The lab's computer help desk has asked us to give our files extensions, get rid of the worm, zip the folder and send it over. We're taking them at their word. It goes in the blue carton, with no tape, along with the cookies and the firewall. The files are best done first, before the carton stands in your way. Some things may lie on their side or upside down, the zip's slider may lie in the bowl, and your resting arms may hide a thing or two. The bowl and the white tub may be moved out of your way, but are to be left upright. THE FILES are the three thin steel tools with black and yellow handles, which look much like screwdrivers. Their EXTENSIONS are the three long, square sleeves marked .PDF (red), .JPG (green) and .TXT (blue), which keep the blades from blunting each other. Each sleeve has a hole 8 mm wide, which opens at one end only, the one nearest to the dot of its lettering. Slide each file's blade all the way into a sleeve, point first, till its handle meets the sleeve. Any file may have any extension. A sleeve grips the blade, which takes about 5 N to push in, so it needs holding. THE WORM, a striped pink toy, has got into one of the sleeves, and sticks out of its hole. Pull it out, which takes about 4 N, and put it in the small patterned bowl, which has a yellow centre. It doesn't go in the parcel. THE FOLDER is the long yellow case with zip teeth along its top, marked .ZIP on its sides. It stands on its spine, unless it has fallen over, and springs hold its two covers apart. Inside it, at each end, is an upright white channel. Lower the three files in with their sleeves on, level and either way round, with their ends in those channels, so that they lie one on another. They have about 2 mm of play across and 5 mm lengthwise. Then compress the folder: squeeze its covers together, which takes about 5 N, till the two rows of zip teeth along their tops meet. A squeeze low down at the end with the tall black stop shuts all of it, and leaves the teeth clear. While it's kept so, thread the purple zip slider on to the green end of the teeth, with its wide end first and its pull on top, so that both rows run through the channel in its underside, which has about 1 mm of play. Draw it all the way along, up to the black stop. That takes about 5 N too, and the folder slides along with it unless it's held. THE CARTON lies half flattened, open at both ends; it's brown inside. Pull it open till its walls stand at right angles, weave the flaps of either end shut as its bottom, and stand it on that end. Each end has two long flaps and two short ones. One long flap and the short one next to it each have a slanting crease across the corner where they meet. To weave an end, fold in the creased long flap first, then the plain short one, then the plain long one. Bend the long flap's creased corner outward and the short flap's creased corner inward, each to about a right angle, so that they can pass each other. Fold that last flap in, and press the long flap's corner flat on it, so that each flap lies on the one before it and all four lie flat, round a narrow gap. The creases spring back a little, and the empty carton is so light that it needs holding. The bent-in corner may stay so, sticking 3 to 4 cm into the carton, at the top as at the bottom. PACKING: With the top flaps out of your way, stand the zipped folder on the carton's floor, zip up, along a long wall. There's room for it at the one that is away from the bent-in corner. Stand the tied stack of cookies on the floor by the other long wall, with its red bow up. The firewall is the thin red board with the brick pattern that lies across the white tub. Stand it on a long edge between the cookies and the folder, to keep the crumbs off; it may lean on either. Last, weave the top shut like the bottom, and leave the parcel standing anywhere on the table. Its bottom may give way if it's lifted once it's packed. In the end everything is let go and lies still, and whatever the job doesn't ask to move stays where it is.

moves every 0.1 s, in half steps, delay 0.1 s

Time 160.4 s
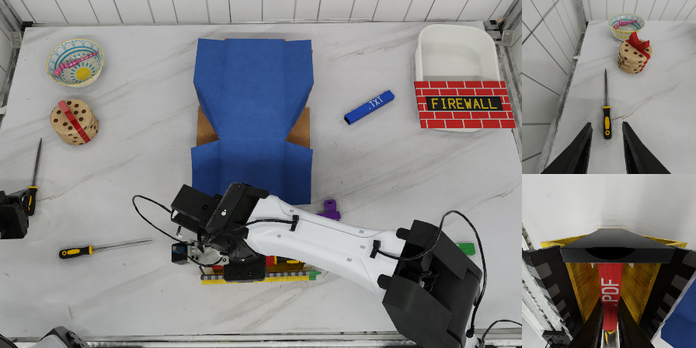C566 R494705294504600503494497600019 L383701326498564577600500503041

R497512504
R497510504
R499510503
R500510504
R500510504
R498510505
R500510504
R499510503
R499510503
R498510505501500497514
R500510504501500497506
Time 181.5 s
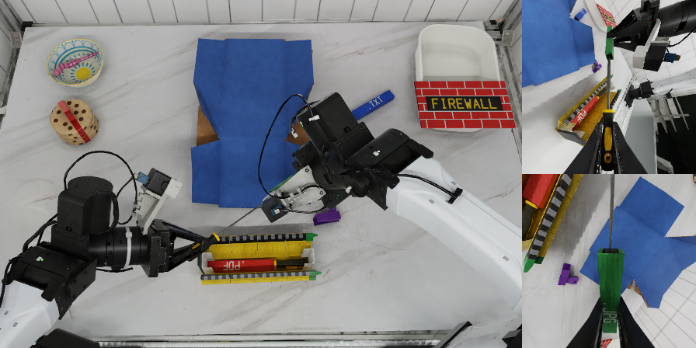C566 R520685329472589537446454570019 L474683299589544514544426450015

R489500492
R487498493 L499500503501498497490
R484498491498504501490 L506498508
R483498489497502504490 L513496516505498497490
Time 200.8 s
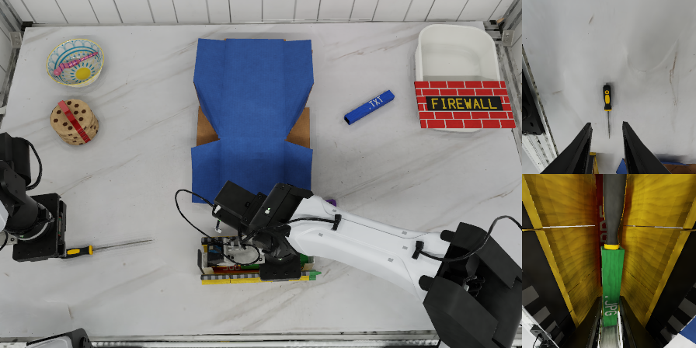C566 R508707295505600503494497600025 L415697303502600500486500599041

R503504496
R503504496
R503504496
R503504496
R503504496
R503504496
R503504496
R503504496
R503502496
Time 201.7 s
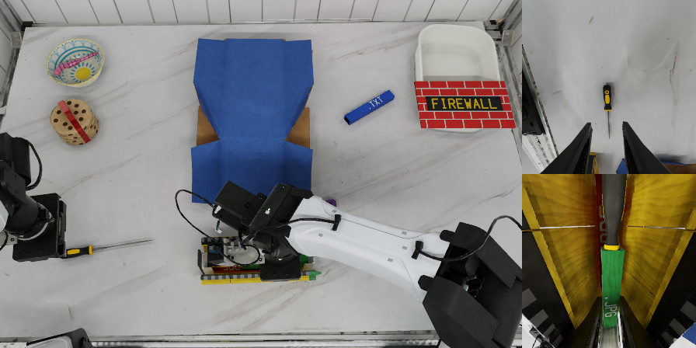C566 R508708295504600503494497600025 L415697303502600500486500599041

R503502496
R503502496
R503502496
R503502496
R503502496
R504500498
R504484498 L503520501500498500500
R504466498 L507538501500496500500
R503422501 L510556502500492500500
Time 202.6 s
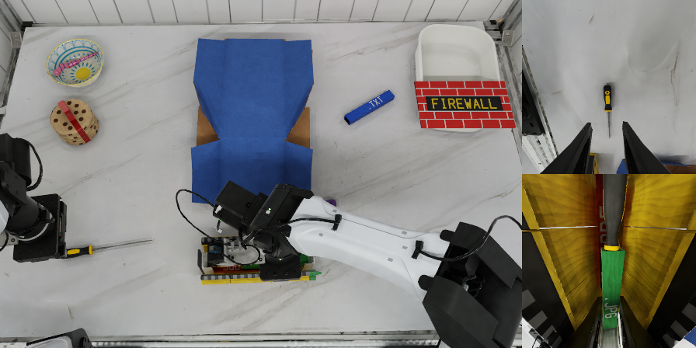C566 R508708295504600503494497600024 L415698302502600499486501599041

R505380504 L510560511503492501500
R516352526505520502500 L504554516504492500500
R531344542512540501500 L501548520505494502500
R552356556512558496500 L499540519507496501500
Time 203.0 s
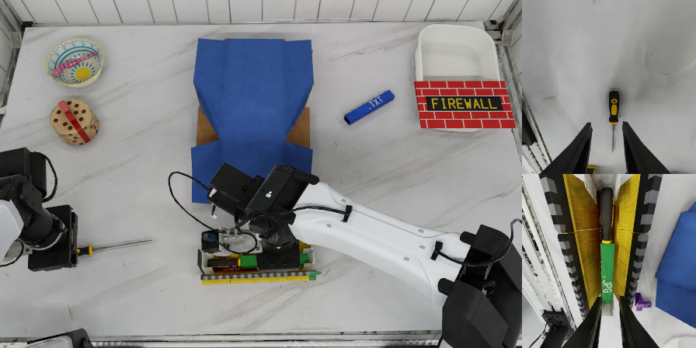C566 R507694298503600503497497600024 L417707301503600498483503599041

R562370562512566493500 L499538519507496501500
R569384570519574497500 L499532514
R571394575522582499500 L499528514
R573412586527590504500 L500518513
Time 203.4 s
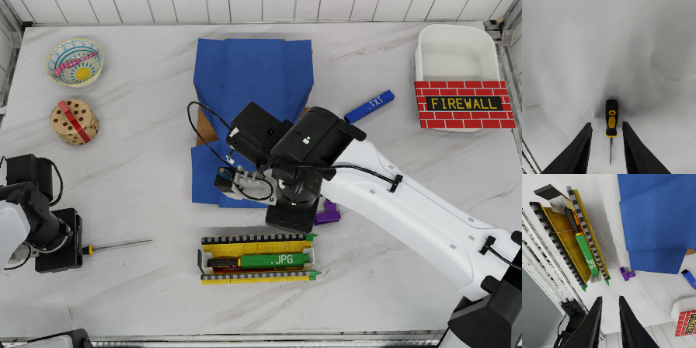C566 R512675308502600508529491595024 L417712301502600499482501598041

R572418598531596508500 L499512512
R576444609532604506500 L500508509
R575462616531608504500 L500508504
R573480620530612505500 L502508504
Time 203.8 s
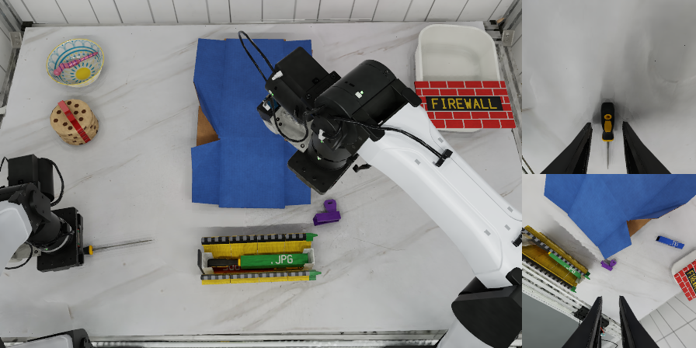C566 R520665321504598518565484575024 L417713303502600501482499598041

R572488623530612505500 L501508502
R568484620533608507500 L503508501
R566478617539604509500 L503508501
R565484610541600510500 L503508501
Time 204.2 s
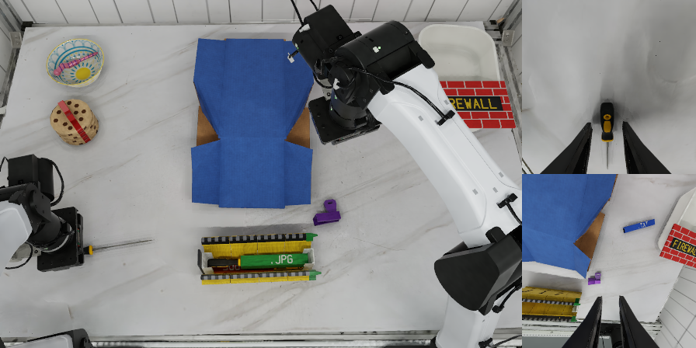C566 R530666342515596523595480523024 L417713303502600501482499598041

R563488611544600511500 L501506502
R556506606539590504500 L501506502
R552520602532580501500 L501506502
R548538590524572499500 L501506502
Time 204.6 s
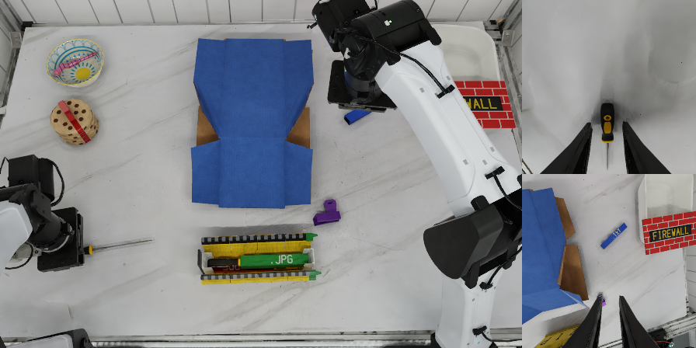C566 R538669358523594526596483477024 L417713303502600501482499598041

R547546584521570498500 L503504501
R548552579523566497500 L503504501
R548558574525562496500 L503504501
R549574571527562495500 L503504501
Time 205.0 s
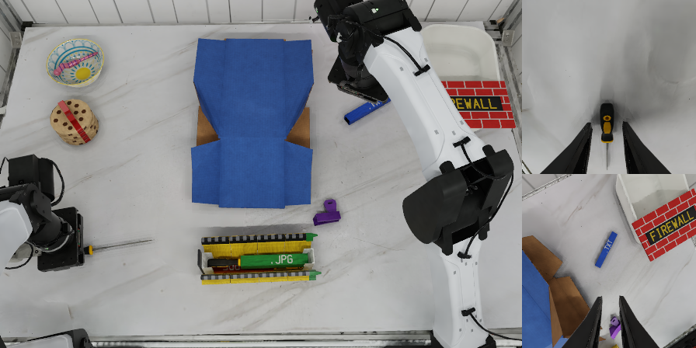C566 R544680371530593521584484447024 L417713303502600501482499598041

R548586579531562495500 L503504501
R545588576531556495500 L501504502
R539580570528550494500 L503504501
R531546558527538495500
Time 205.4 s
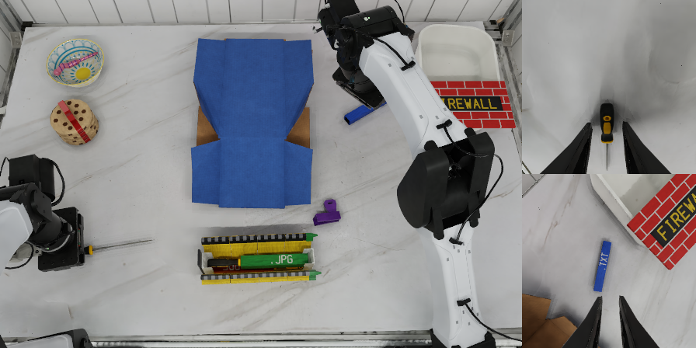C566 R550696379536592517566488426024 L417714303502600501481499598041

R523520547526530493500
R518492538523520492500
R515476533521514493500
R515476528519510492500
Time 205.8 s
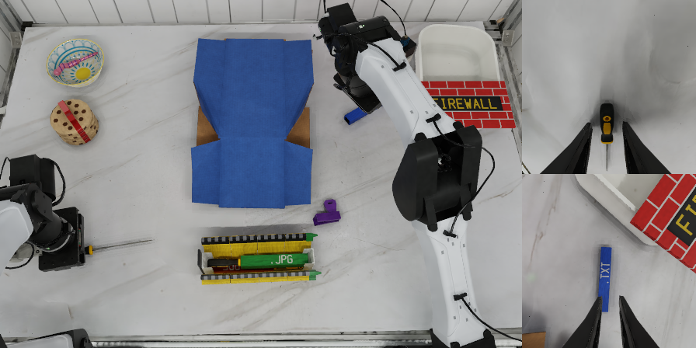C566 R552704383538591516558490419024 L417714303502600501481499598041

R514482522513508491500
R516482521513506491500
R515484519513506491500
R516484517511506490500
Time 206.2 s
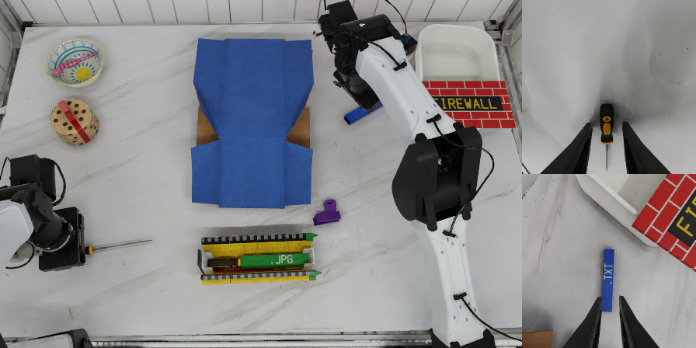C566 R552703385537591518556493418024 L417714303502600501481500598041

R517486516511506490500
R517484516511506490500
R517484516511506490500
R517484516511506490500
R517484516511506490500
R517484516511506490500
R515486515510506493500
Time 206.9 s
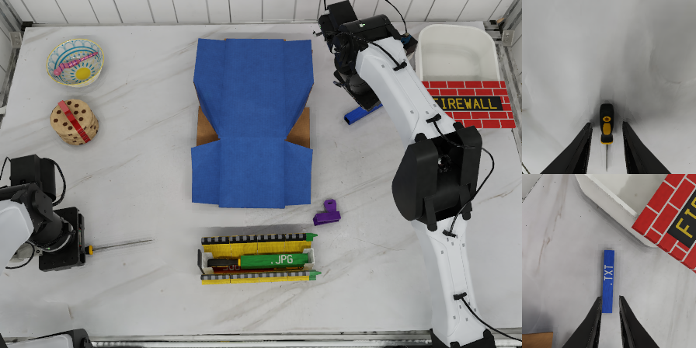C566 R553702385539590519556493417024 L417714303502600501481500598041

R509488513508504494500
R505494509505502497500
R503500505
hold
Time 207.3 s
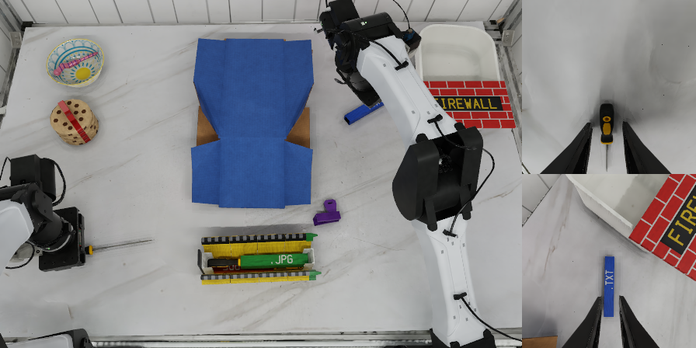C566 R554701387541589521554495416024 L417714303502600501481500598041

hold
hold
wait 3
R501504497
hold
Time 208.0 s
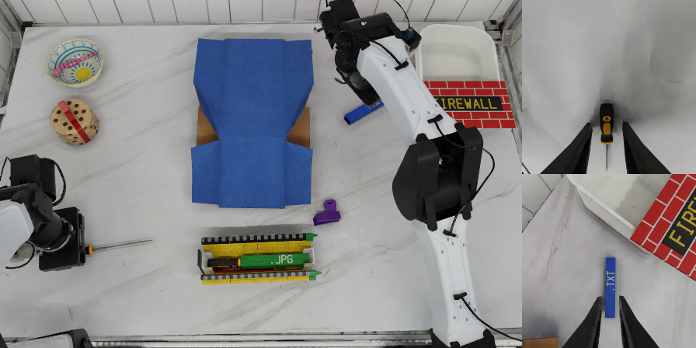C566 R554701387541588522554496416024 L417714303502600501481500598041

hold
hold
hold
L499500498498500501460
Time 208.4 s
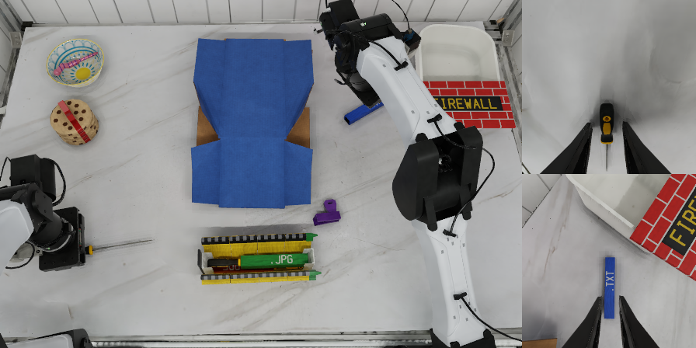C566 R554701387542588522554495416024 L417714303502600501481500598041

L498500501500500500460
L498500501500500500481
L498500501500500500486
L498500501500500500486
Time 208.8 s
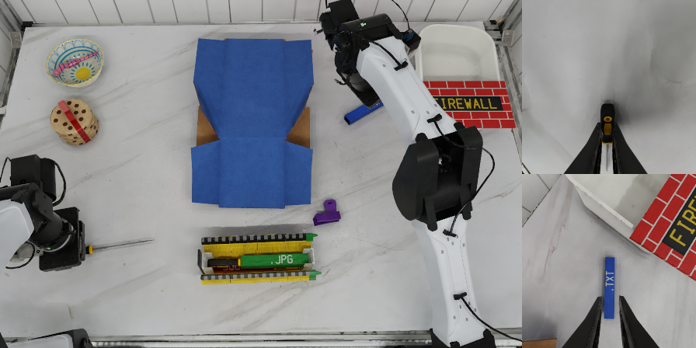C566 R554701387542588522554495416024 L417714303502600501481500598015

L498500501500500500486
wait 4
L500480500
L500462500
L513444525
L524432550503496501490
L535450570503494501490
L541480569497490499490
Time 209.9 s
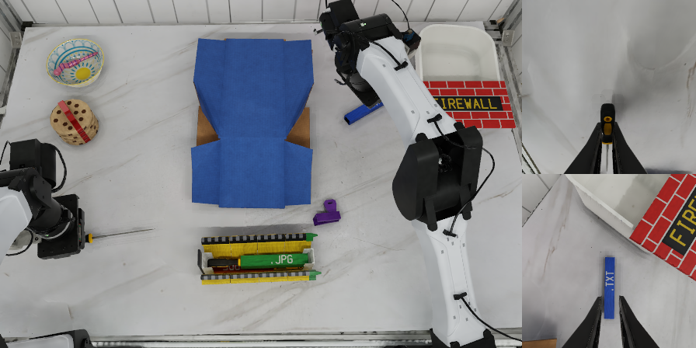C566 R554701387542588522554495416024 L419707309502600502483498598014

L538502559495486498490
L536502560497484499490
L532496560503486501490
L525492555504488500490
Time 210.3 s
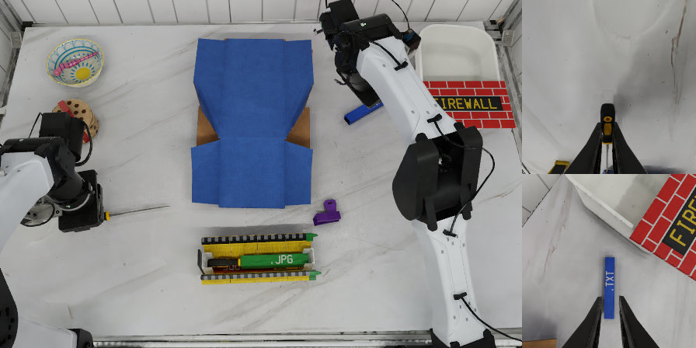C566 R554701387542588522554495416024 L426708319503600499480502598014

L520496546504488500490
L516500539504490500490
L513498529504492500490
L509502522504494500490
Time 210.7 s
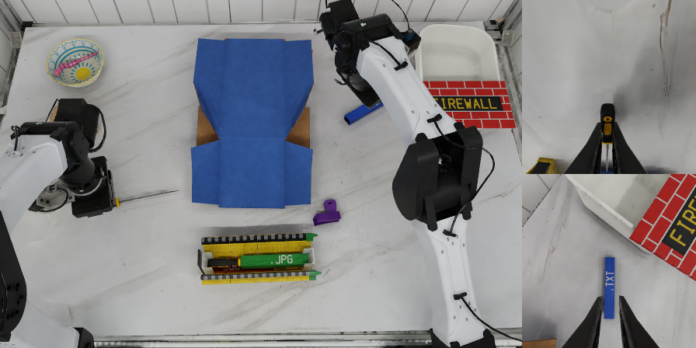C566 R554701387542588522554495416024 L429709325503600499476502597014

L506506520504496500490
L505506518
L503508514
L504506512
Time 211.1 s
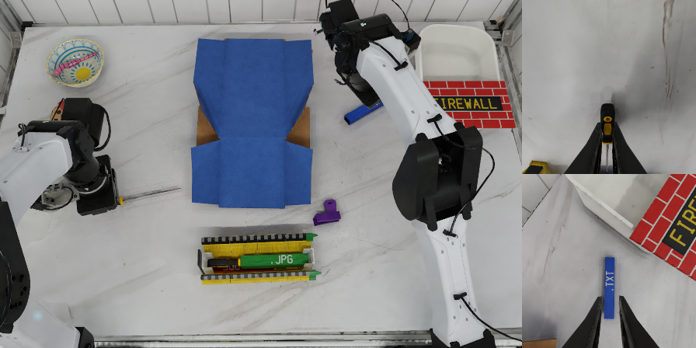C566 R554701387542588522554495416024 L429711327503600499475502597014

L502508508
L503512505
L503514501
L504510498
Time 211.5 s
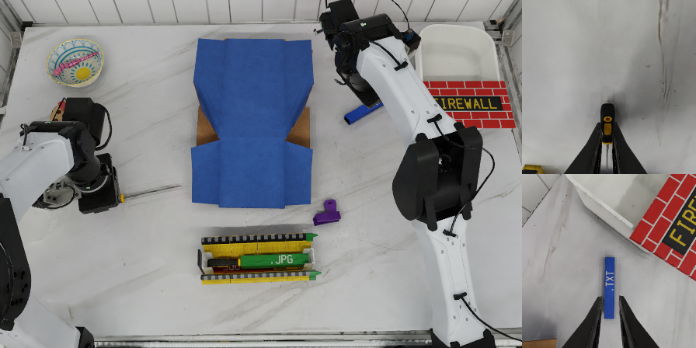C566 R554701387542588522554495416024 L430712328503600501475500597014

L504506498
hold
hold
L503500496
